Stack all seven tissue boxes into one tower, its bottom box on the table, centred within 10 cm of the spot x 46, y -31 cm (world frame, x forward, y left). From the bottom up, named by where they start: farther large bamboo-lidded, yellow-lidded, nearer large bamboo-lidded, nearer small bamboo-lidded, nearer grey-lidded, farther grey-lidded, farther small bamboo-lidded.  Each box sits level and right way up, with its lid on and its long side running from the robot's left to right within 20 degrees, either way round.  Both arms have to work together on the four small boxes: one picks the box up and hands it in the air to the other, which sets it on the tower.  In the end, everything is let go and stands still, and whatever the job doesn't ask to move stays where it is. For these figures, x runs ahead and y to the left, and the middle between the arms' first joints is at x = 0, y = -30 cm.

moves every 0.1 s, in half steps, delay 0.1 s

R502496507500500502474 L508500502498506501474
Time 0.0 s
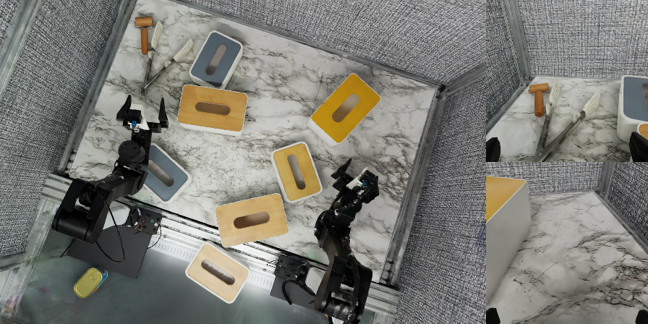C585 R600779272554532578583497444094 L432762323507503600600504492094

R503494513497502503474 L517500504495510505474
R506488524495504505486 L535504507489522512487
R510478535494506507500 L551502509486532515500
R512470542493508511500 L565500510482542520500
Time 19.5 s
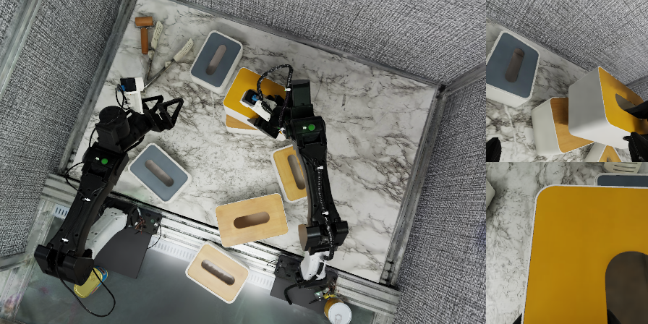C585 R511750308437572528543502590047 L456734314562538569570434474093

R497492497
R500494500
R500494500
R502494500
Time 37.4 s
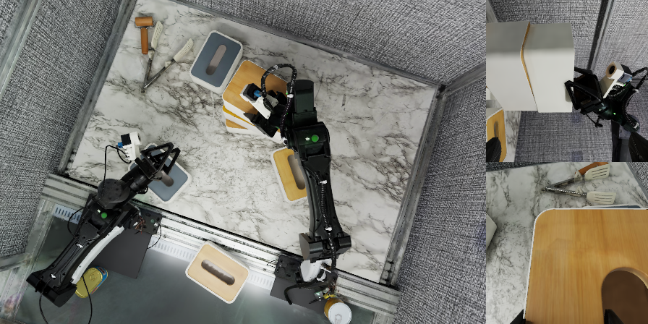C585 R509734309435564540552500585050 L460736282575500566500400500093

R498508485494500500516
R498508483494500500516
R498508483492498500513
R498512477488498499500
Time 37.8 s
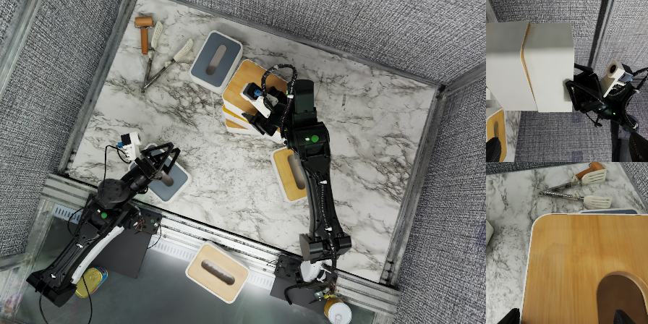C585 R509734310434563542553498585064 L460736282575500566500400500093

R500510477488498499500
R499510479490500499500
R497490487494500500500
R495470495
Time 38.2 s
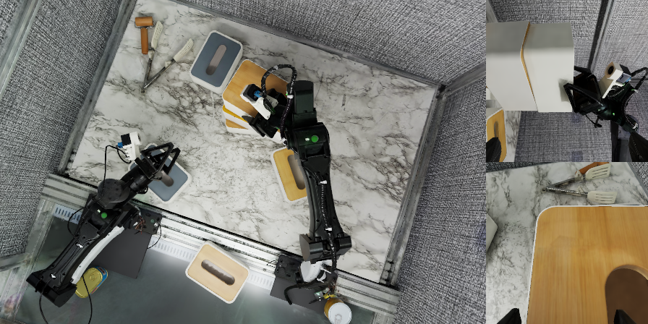C585 R509735308435565539552501585064 L460736282575500566500400500093

R498454501501500504500
R496456507503500505500
R496480507496500507500
R496488509492500506500
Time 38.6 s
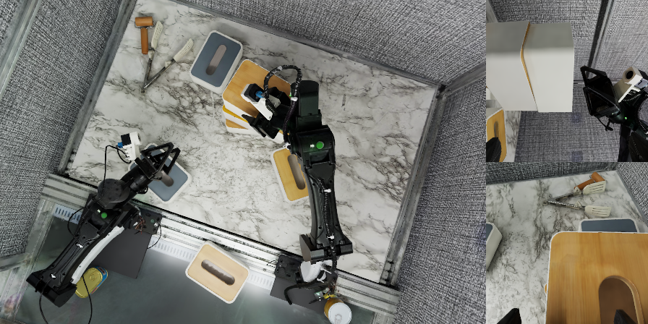C585 R509723307433561542552498585064 L460736282575500566500400500093

R493480502492502506500
R491472494493504504500
R479480468490506499500
R469488451489508493500
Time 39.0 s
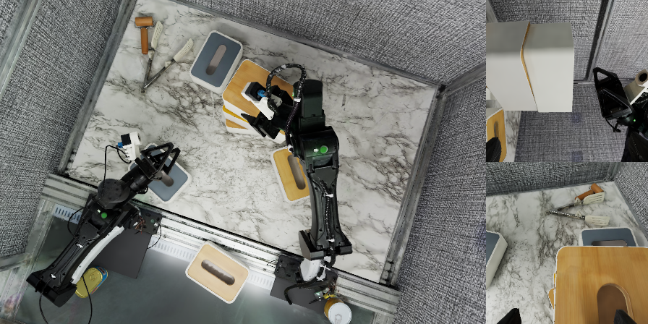C585 R508715306431558544553498585064 L460736282575500566500400500093

R469502453488508491500
R468502440493508488500
R472504439495510488500
R482512456497510489500
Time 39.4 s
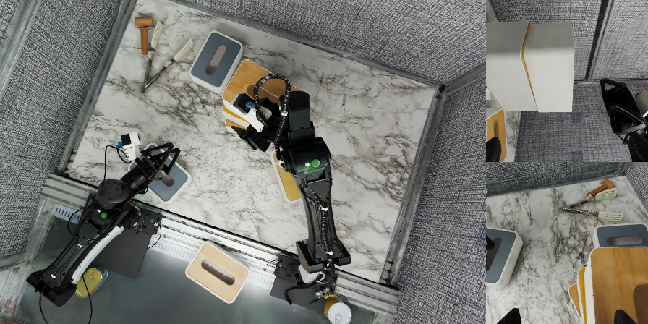C585 R503715295433563540553502585065 L460736282575500566500400500093

R477512461499510489500
R477520461499510487500
R482524473499510489500
R480524466501510490500
